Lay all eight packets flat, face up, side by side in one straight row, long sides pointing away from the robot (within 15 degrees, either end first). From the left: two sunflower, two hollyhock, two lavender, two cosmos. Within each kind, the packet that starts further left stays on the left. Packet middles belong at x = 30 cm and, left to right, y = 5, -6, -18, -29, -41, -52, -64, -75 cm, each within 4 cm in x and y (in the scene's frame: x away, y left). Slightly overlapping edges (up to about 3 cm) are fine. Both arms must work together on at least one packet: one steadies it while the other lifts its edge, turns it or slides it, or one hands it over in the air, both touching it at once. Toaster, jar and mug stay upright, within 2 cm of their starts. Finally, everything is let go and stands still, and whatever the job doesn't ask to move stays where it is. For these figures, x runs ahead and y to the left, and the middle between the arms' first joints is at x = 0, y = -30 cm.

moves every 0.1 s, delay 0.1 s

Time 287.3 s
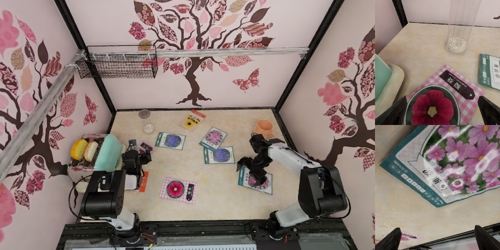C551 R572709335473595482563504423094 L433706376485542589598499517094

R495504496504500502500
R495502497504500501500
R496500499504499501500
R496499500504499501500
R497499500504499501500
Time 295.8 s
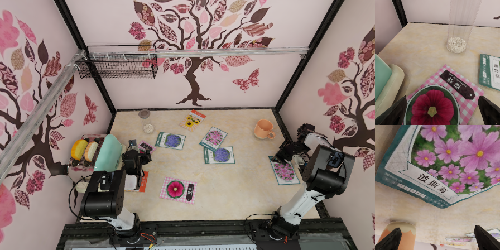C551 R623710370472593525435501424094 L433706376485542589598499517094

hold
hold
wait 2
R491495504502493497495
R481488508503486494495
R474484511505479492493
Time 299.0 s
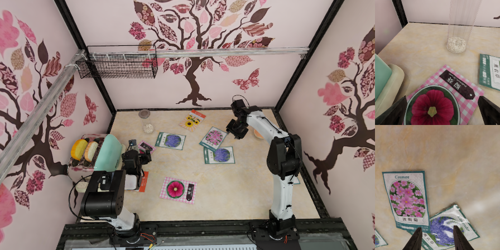C551 R561701395493598518584516448039 L433706376485542589598499517094

R477519511499472489493
R476520511499472489500
R478522509499474490494
R482521508498476491500
R486519507498480492500
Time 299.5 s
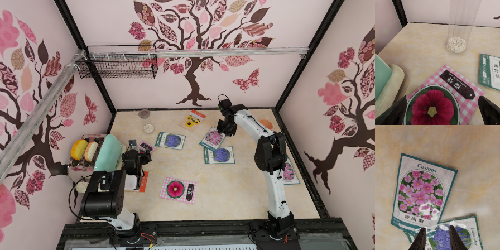C551 R550705399497598518597507478029 L433706376485542589598499517094

R490518506498483493495
R493517503498486494495
R495517502498488494500
R495516503498489495500
R495516504498490496500
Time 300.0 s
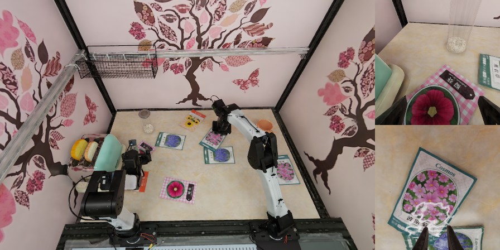C551 R545707401499599517600502493025 L433706376485542589598499517094

R495517503498491496500
R495517502498491496500
R497516501498493496500
R498514501499495497500
R501513501499497498500
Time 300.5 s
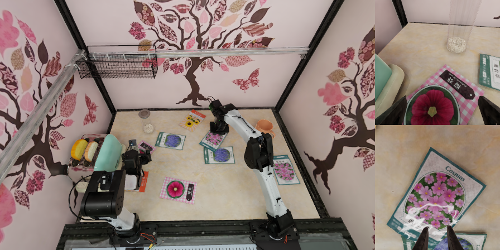C551 R543709402500599517600499501025 L433706376485542589598499517094

R502512501499498498500
R502512501499498498500
R501512501499498498500
R501512501
R501511501
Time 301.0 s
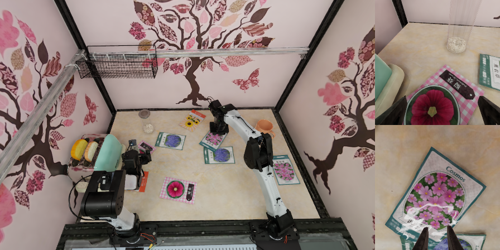C551 R543710402501599517600498502025 L433706376485542589598499517094

R500508500
R500504500
hold
hold
hold
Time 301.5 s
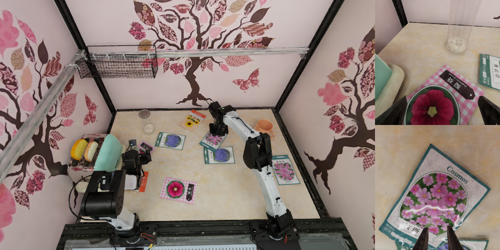C551 R543712402502599516600497503025 L433706376485542589598499517094

hold
hold
R499512498498500500500
R497526496497499500500
R498531495496499499500
R498531495495500499500
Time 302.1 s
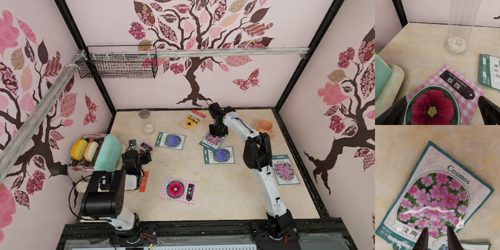C551 R544717401503599514600496503025 L433706376485542589598499517094

R497524498
R497519499
R501519502
R504518505500500501500
R511518511501500501500
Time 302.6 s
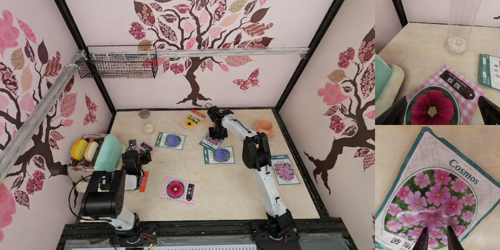C551 R544720401504599513600496504025 L433706376485542589598499517094

R517518517502500501500
R526518525504500501500
R535518532506501500500
R542518537508501500500
R543519536508501499500
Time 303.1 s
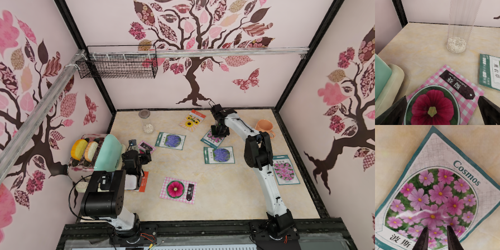C551 R550720409501598520600498504025 L433706376485542589598499517094

R539519533507500498500
R536520531507500498500
R535520530508500498500
R537520531509500498500
R534520527507501498500
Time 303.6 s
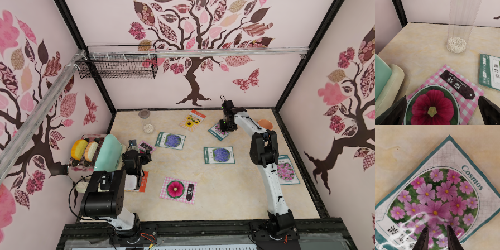C551 R562719422500594534600499504025 L433706376485542589598499517094

R530521521505501498500
R522521513502501498500
R515521507500500498500
R511516502499500499500
R509510500499501499500
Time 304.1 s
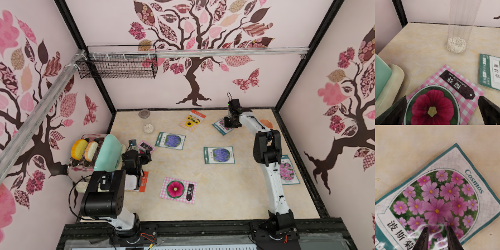C551 R568719429500591542600498504025 L433706376485542589598499517094

R508503500500501500500
R508495501501501500500
R508481501
R507467500502501500500
R507468500
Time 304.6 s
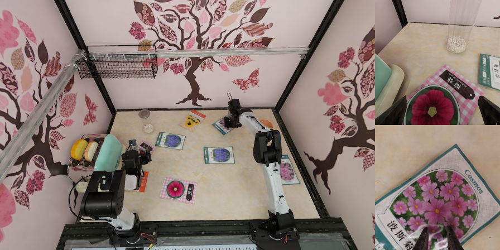C551 R568719429501591542600497504025 L433706376485542589598499517094

R506470502503501501500
R504471504504501501500
R504470506505501501500
R503470507506501502500
R503471507506501502500
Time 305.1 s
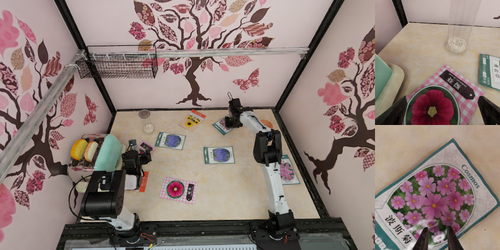C551 R569718428502592540600497503025 L433706376485542589598499517094

R503473507505501502500
R501476506505500501500
R499483504503500501500
R498495500
R498504499
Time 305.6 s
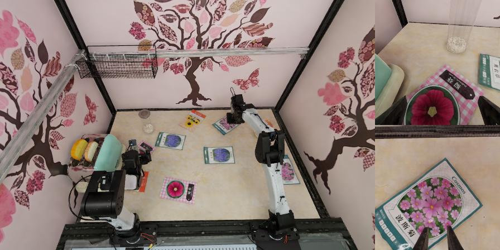C551 R570710430501589545600498502025 L433706376485542589598499517094

R498508498
R498507498
R499507499
R499507500
R499506500
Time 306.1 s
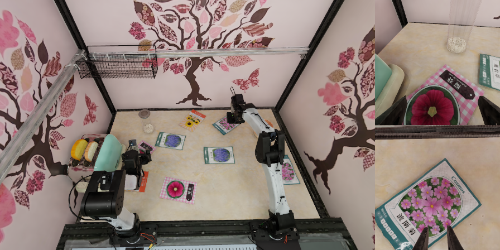C551 R570710430501589545600498502025 L433706376485542589598499517094

R499506500
R500507500
R500507499
R500507499
R500500506505499500509
R501493513511498501509
R501490519516497501516
R500478525521497501511
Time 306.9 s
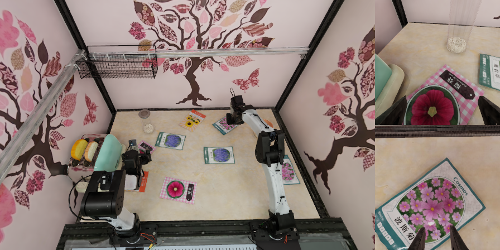C551 R570716430500589545600498504038 L433706376485542589598499517094

R500463535527497502520
R501454542530497502514
R501459546528497502530
R502467545524498501523
R502477540520498501512
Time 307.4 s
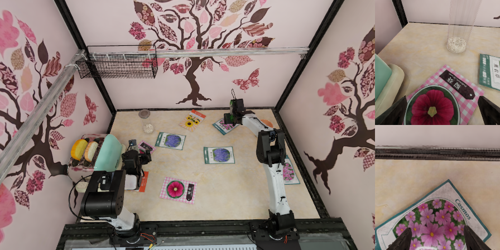C551 R570712441497576565600498506079 L433706376485542589598499517094

R501487533515499500500
R501502524509499500514
R501508518505499500514
R502506515504499500508
R502503514504500500500
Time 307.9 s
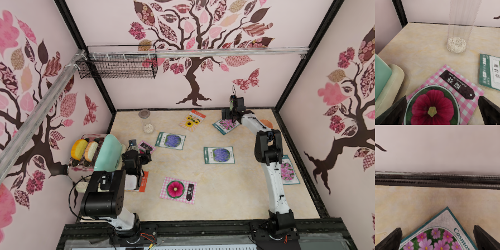C551 R569712449496570572600498507093 L433706376485542589598499517094

R503501513504500500500
R502501512504500500500
R503504510
R503505509
R503504507
